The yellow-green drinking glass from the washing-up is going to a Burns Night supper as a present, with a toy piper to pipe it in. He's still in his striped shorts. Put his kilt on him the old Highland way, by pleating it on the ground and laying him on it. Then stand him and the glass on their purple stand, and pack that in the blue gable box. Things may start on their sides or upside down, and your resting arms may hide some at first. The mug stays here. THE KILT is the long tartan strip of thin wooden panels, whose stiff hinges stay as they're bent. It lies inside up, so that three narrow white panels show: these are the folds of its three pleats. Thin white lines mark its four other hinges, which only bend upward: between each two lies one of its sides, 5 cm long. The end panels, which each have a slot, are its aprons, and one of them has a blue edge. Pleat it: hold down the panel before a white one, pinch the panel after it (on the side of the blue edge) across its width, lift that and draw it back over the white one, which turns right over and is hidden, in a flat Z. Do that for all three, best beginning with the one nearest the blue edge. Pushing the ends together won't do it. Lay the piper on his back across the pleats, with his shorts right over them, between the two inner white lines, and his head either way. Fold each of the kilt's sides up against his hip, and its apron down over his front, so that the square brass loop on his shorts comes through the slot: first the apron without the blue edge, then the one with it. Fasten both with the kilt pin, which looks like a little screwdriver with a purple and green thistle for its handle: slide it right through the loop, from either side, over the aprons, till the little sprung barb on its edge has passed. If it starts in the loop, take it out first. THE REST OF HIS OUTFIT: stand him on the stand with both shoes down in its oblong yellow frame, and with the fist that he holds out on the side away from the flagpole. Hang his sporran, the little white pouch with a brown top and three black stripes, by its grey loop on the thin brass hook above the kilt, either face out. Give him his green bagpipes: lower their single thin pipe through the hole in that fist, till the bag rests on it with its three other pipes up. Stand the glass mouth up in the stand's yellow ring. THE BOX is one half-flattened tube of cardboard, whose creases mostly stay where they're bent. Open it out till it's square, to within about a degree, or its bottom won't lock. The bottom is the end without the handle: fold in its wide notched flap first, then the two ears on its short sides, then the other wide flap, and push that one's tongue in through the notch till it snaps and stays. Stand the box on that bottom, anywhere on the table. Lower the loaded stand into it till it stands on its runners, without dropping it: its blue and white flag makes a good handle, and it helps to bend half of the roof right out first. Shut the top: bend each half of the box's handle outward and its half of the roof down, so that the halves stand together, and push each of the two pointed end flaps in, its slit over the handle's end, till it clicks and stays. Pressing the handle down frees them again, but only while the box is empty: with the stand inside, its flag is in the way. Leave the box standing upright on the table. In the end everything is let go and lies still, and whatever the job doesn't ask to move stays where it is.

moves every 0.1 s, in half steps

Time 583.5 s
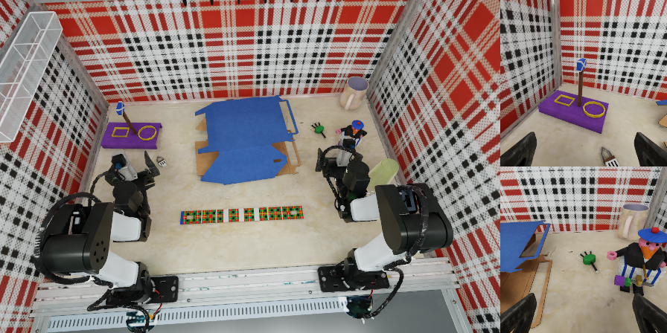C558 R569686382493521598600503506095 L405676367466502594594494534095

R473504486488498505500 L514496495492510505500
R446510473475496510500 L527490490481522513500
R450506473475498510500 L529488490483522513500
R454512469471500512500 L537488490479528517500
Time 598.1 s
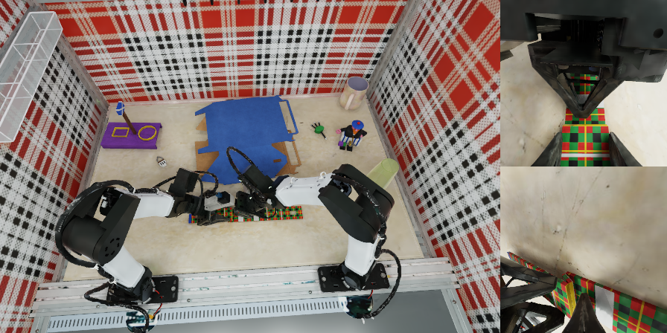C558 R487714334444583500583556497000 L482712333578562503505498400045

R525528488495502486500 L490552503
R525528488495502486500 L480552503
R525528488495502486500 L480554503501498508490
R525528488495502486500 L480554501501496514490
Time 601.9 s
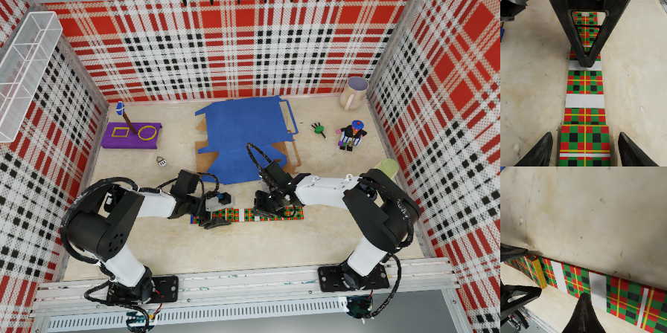C558 R503713333449586499586551495000 L483713333579562503505498400064

R486472507505498508500 L510504505501500508500
R484470507505498510500 L516500505501500510500
R482468507505498510500 L509498509501498508500
R482468507505498510500 L505500508501496508500
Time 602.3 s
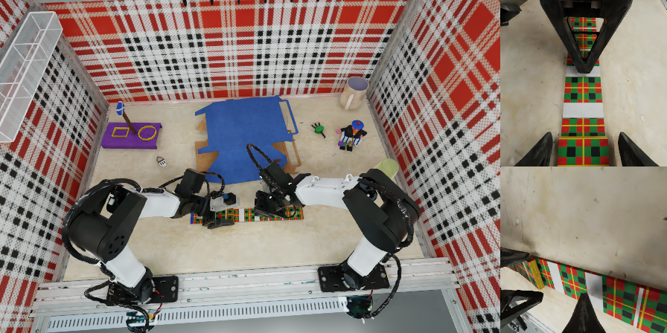C558 R504713333450586499586550494000 L486712332577564502504498400064

R482468507505498510500 L505500508501496508500
R480466507505498512500 L509496509501498508500
R480466507507496512500 L513492511503498508500
R479466509507496512500 L507494510504498506500
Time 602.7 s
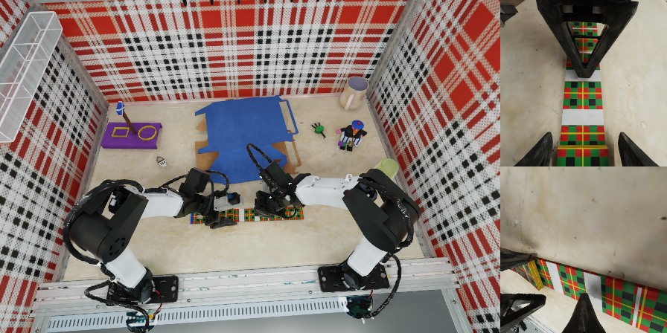C558 R504713333450587499587550494000 L488712332575567501504497400064

R480466507507496512500 L500496508504498504500
R480466507507496512500 L496496508
R480466507507496512500 L495496510
R480466507507496512500 L495494510
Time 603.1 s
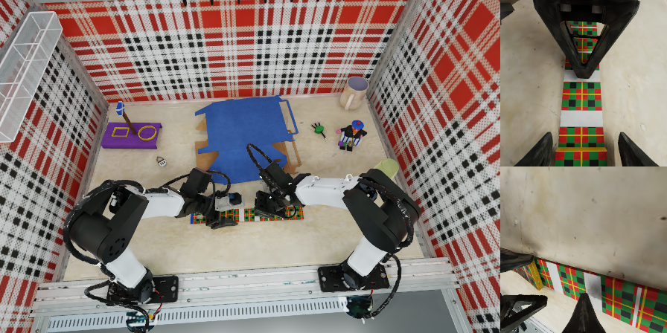C558 R504713333450587499587550494000 L488712332574568501505497400064

R480466507507496512500 L497494510
R479466509507496512500 L497494510
R482470507505498512500 L497494510
R484478507503498510500 L497494510
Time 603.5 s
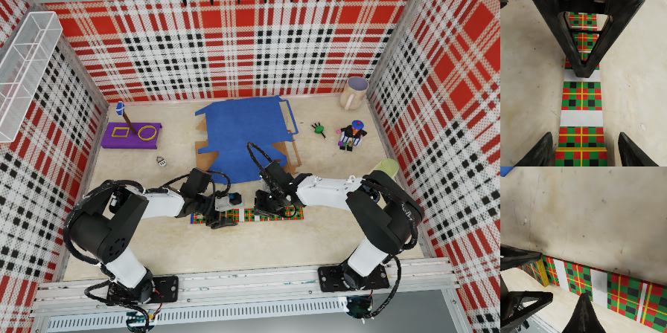C558 R503711333449586500586551495000 L488713332574568501505497400064

R486482507503498508500 L497494510
R486484507503498508500 L497494510
R486484507503498508500 L498494508
R486484507503498508500 L500494506
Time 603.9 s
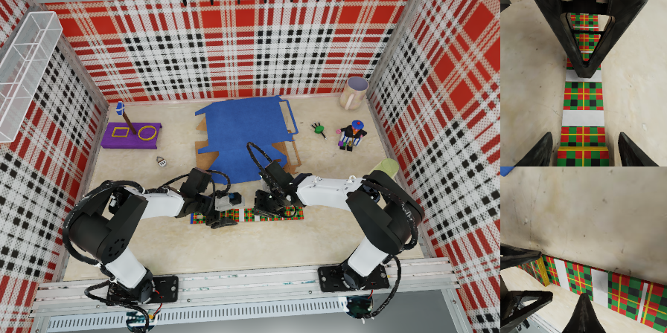C558 R503711333448586500586552495000 L488712332573568502505498400064

R486484507503498508500 L500496506
R486484507503498508500 L500496506
R488484505504498506500 L498498504
R490486505 L498498504
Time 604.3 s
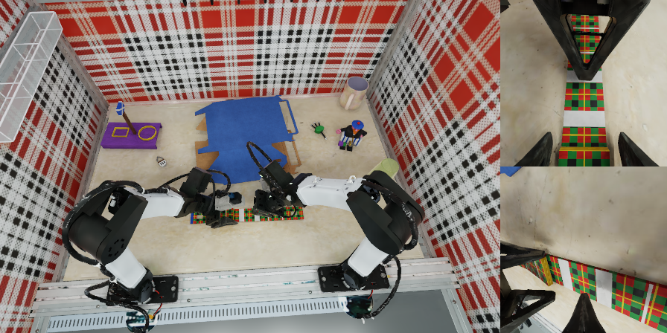C558 R502710333447585500585553496000 L488712333574568502505498400064

R492488505 L498498504
R494492506
R494492506
R494492506
R494492506
R494492506
R494492506
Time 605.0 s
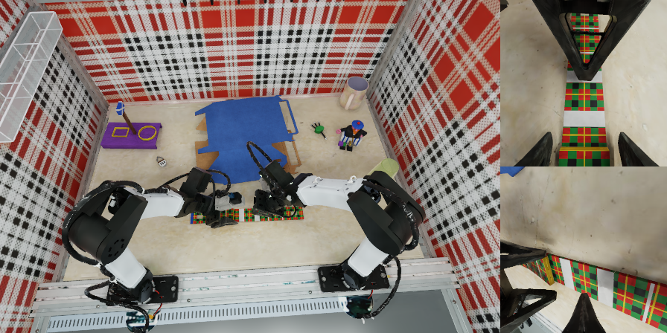C558 R502710333447585500584553496000 L488712333574568502505498400064

R494492506
R496494504
R498496502
hold
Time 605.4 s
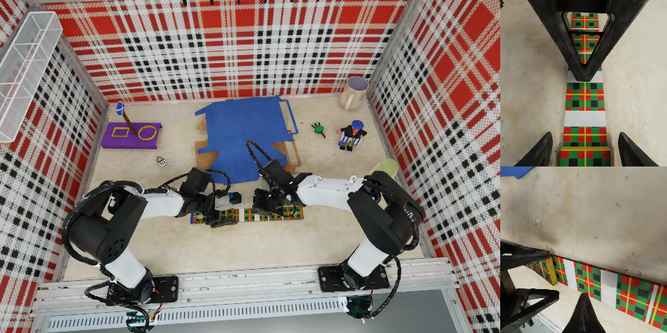C558 R502710334446584501584554496000 L488712333574568503505499400064

hold
R498512498
R498524498
R500524496500498500500
R506534492 L498506500
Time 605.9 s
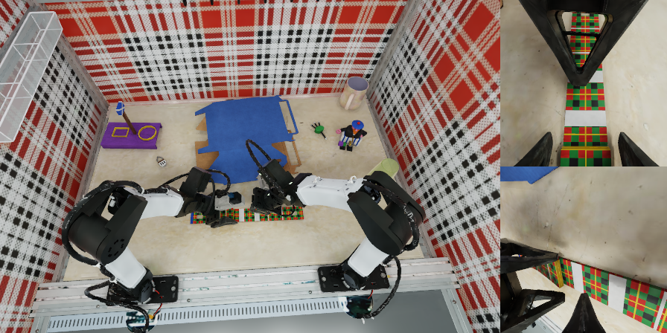C558 R500708335443582503582557499000 L488712333574568503505499400064

R513546489494498494500 L498512500
R519554483491500489500 L498518500
R523554479489500487500 L498520498
R525548480491500487500 L496524498
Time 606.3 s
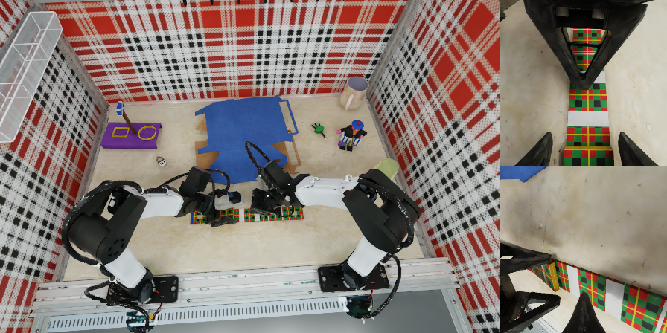C558 R500711335444583502583556499000 L488712334574567504505500400064

R525546480491500487500 L496526494
R527548478491500487500 L495524492
R527550478489502485500 L497522490
R527546480491502487500 L495522490
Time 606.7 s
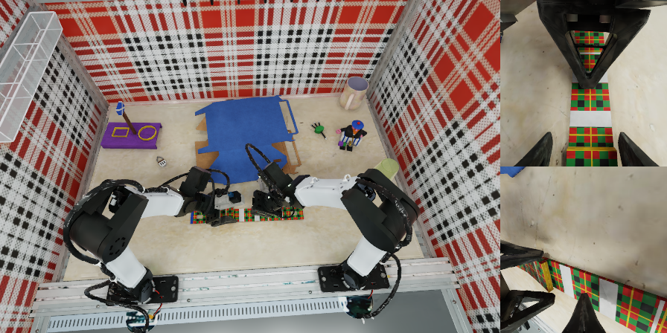C558 R501713334445584501584555498000 L488712334574567504505501400064

R523540483491502487500 L495522490
R523538483493502490500 L495522490
R521536485493502490500 L497522488
R521536485493502490500 L497522488
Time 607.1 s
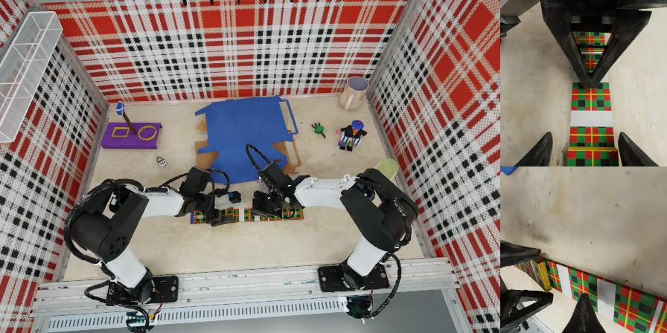C558 R501713334445584501584555498000 L488712334574567504505501400064

R521536485493502490500 L497520488
R521536485493502490500 L497518488
R521536485493502490500 L497518488
R521536485493502490500 L497514490
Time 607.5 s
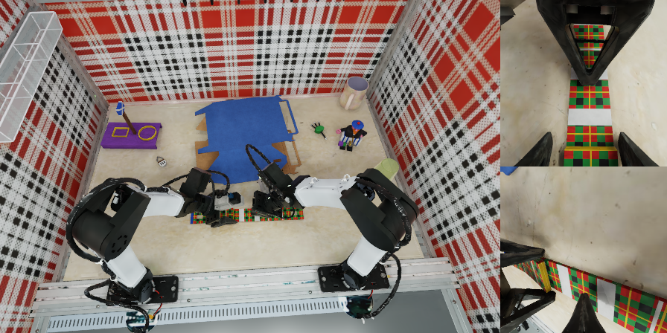C558 R501713333446584500584554498000 L488714334574567504505500400064

R521536485493502490500 L499510492
R519530487493502490500 L499510492
R517524489495502492500 L499508492
R517522489495502492500 L499510492
R517522489495502492500 L499510492
R517524489495502492500 L499510492
R517522491495502492500 L499510492
R517522491495502492500 L499510492
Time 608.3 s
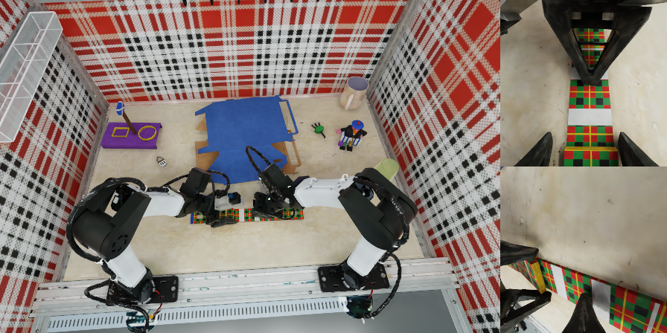C558 R502714333446584500584554497000 L488714334574567504505500400064

R517522489495502492500 L499508492
R517522489495502492500 L498504494
R517522491495502492500 L500502496
R517522491495502492500 L500502496
R517522489495502492500 L500502496
R517524489495502492500 L500502496
R517524489495502492500 L500502496
R517522489495502492500 L500502496
R517522489495502492500 L500502496
R517522489495502492500 L500502496
R517524489495502492500 L500502496
R517522489495502492500 L500502496
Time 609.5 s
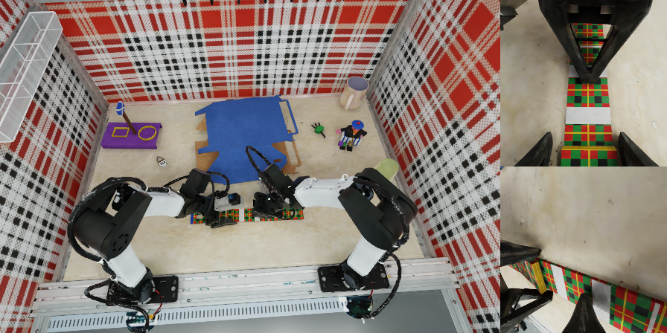C558 R501714333446584500584554497000 L488714334574568504505500400064

R517522489495502492500 L500502496498500500465
R517522489495502492500 L500502496498500500465
R517522489495502490500 L498502498498500500481
R519524489495502490500 L498502498498500502485
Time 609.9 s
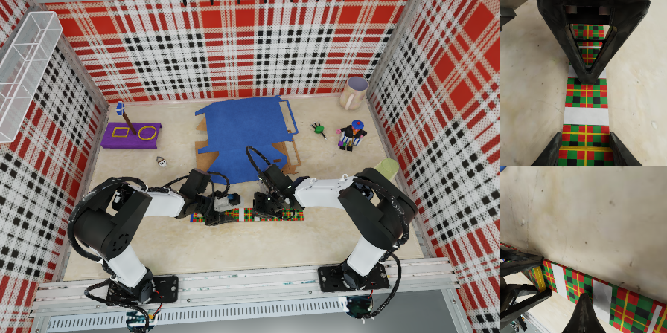C558 R501714333446584500584554498000 L488714334574567504505500400046

R517522489495502490500 L498502496498500502485
R517522487493500492500 L500502496498500502485
R517522487493502492500 L498484500
R517522487493502490500 L498468502
R517522489495502490500 L508456502
R517522487493502490500 L520444501
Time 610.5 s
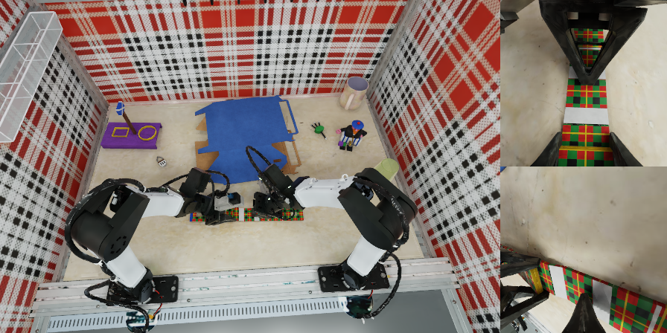C558 R501714333445584500584555498000 L488713333573568503505499400046

R517522487493502490500 L530440504
R517522489493502490500 L540436504
R517522487493502490500 L536446506
R517522487493502490500 L526456506
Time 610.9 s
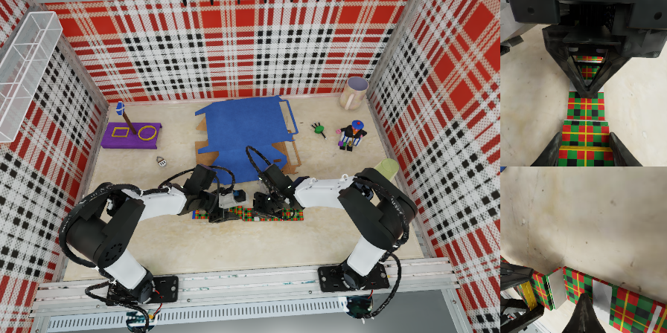C558 R501714333445584500584555498000 L491709334571570503505499400046

R519522487493502490500 L514468505498500494490
R519522487493502490500 L510472505500500492490
R519522487493502490500 L508478504500500492490
R519522487493502490500 L506484504500500492490
R519522487493502490500 L504488502500500492490
R517522487495502490500 L506488502500500492490
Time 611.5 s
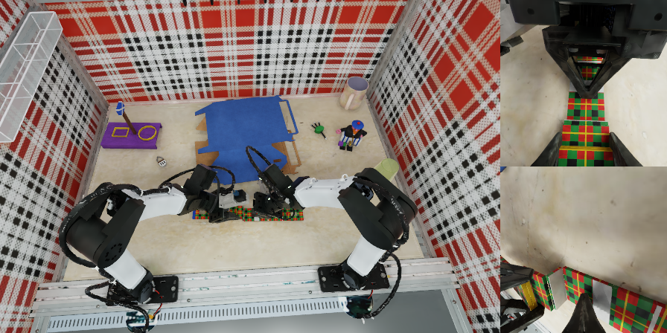C558 R501714333445584500584555498000 L491709334571570503505500400045

R517522489495502490500 L506488502500500492490
R519522489493502490500 L506486502498500494490
R517522487493502490500 L504486502
R517522489495502490500 L504488502
R517522489495502490500 L504488502
R519522489495502490500 L504486502
R519522487493502490500 L504486502
R519522489493502490500 L504486502
R517522489495502490500 L504488502
R517522487495502490500 L504488502
R517522489495502490500 L504488502
R519522489495502490500 L504488502
R517522489495502490500 L504488502
R517522487493502490500 L504488500
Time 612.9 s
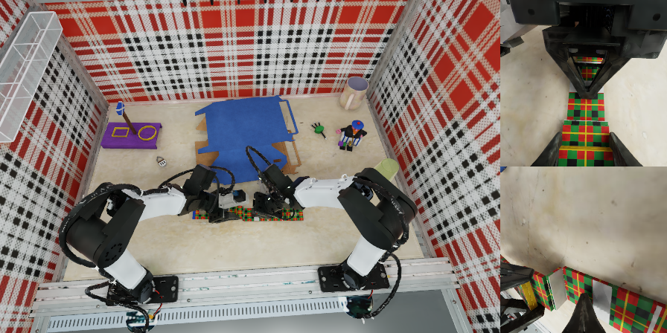C558 R501714333445584500584555498000 L491709334572569503505500400045

R519522487493502490500 L506488500
R519522487493502490500 L506488500
R519522487493502490500 L520494501500502492490
R519522487493502490500 L534500502501502488490
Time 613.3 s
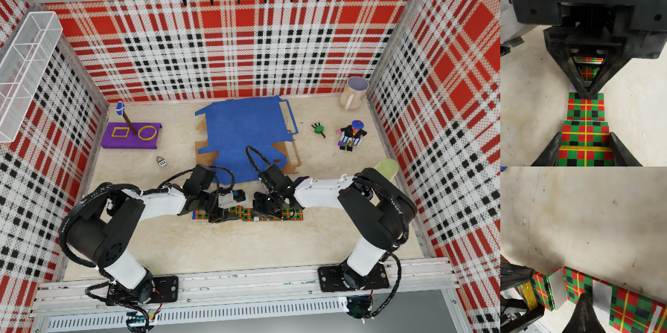C558 R501714333445584500583555498000 L491709334573569503505499400045

R519522487493502490500 L538514502501502484490
R519522487493502490500 L534526506503500486490
R521522487493502490500 L518538505503498490490
R521522487493502490500 L504546504502496494490
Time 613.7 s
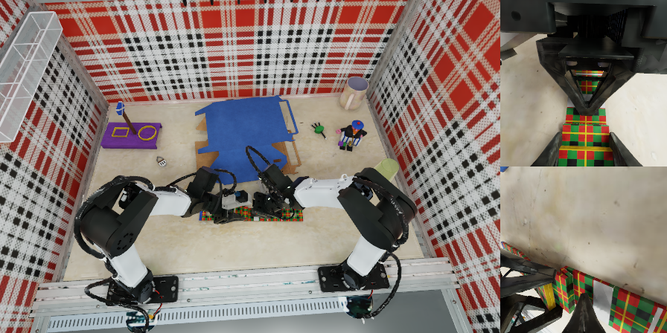C558 R501714333445583500583555498000 L495712334579562501503498400045

R521522487493502488500 L490550501
R521522487493502488500 L482552499502496504490
R521522487493502488500 L480554501501494510490
R521522487493502490500 L480554501501492516490
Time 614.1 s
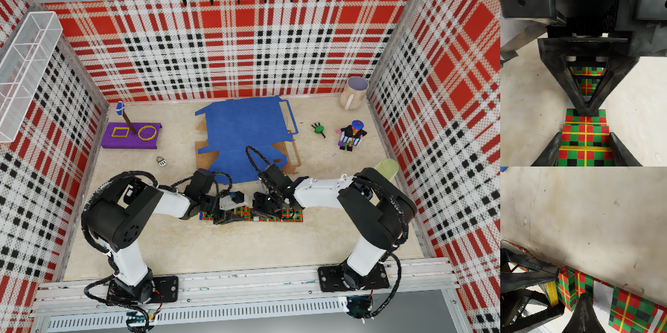C558 R501714333445583500583555498000 L495712334584555500501499400045

R521522487493502490500 L480554501499492520490
R521522487493502490500 L486542501499490522490
R521522487493502490500 L490532501499490522490
R521522487493502490500 L494522502499490524490
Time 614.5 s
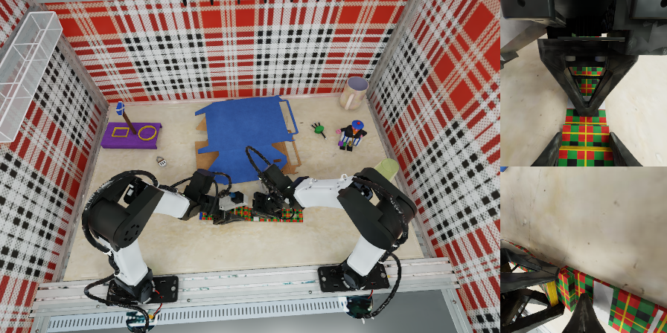C558 R501714333445583500583555498000 L495712334584554500501499400045

R521522487493502490500 L500510502499490522490
R521522487493502490500 L500512502499490522490
R521522487493502490500 L498512502499492518490
R521522487493502490500 L498512502499492516490
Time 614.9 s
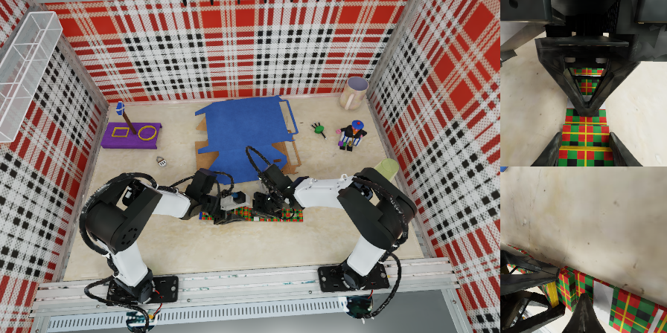C558 R501714333445583500583555498000 L496712334582558501502500400045

R521522487493502490500 L498512504499492514490
R521522487493502490500 L498512502499492514490
R521522487493502490500 L498512504499492512490
R521522487493502490500 L498512504499492512490
R521522487493502490500 L498512502499492512490
R521522487493502490500 L498512504499492512490
R521522487493502490500 L498512502499492512490
R521522487493502490500 L498512504499492512490
R521522487493502490500 L498512502499492512490
R521522487493502490500 L498512502499492512490
R535498486492500498500 L498512504499492512490
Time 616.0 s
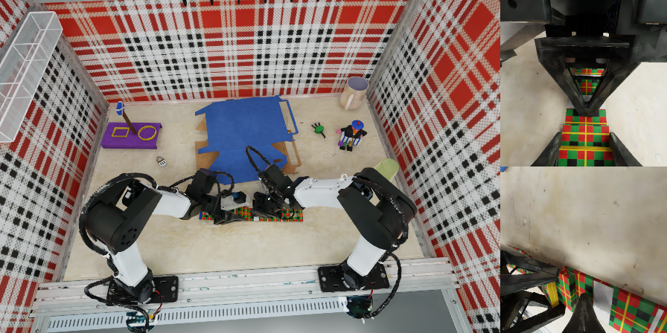C558 R501714333445583500583555498000 L496712334581558501502499400045

R547476485492496505500 L498512504499492512490
R561460488494496506500 L498512504499494512490
R560450496498498506500 L498512502499494512490
R534446500503496510500 L498512502501494512490
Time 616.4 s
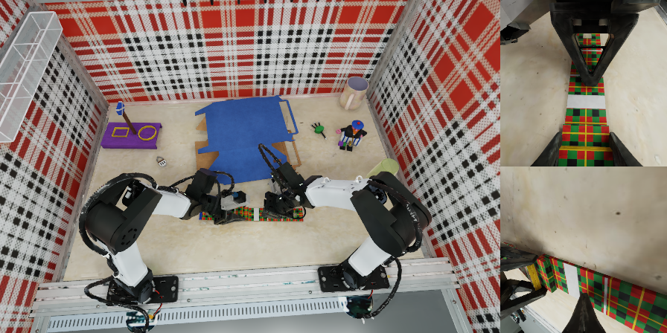C558 R511713332446584498584554494000 L496712334581558501503498400045

R508452500505494512500 L498512502501494512521
R494460502505492512500 L498512502501494512521
R488466503505494512500 L498512504501496512516
R488466507507494512500 L498508506503496510500
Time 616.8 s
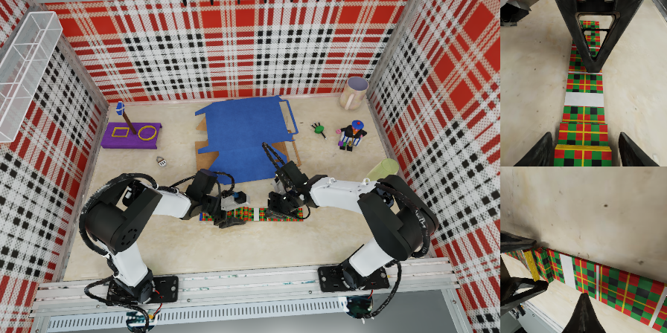C558 R513712331446584496584554495000 L495713333580560500503496400065

R485466509507496512500 L500506506505496508500
R485466509507496512500 L501504510507496508500
R489472515508500506500 L501504510507496508500
R493476522510502501500 L501504508508496506500
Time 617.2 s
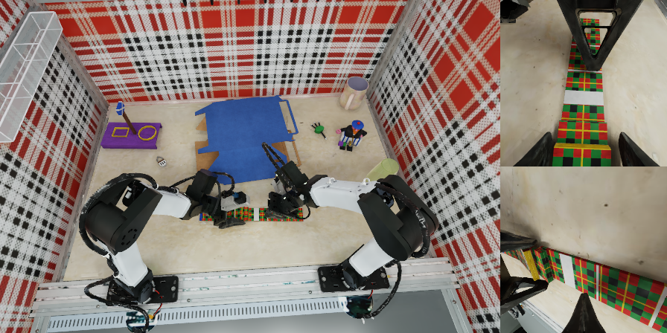C558 R513712331446584496584553495000 L495713333580560501504496400065

R493476522510502503500 L511500509507498510500
R491474523510502505500 L520496507507498512500
R487472523510502507500 L523494509507498514500
R485472521510500507500 L517494511507496512500
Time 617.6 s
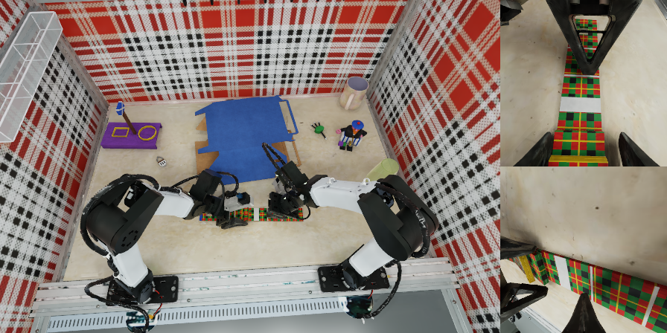C558 R514713332448586498586551495000 L497713332578562499502496400065

R485470519507500508500 L513494513507494512500
R485470519507500508500 L513494513507494512500
R485470519507500508500 L519490513507496512500
R483470519507500508500 L521486515509496513500
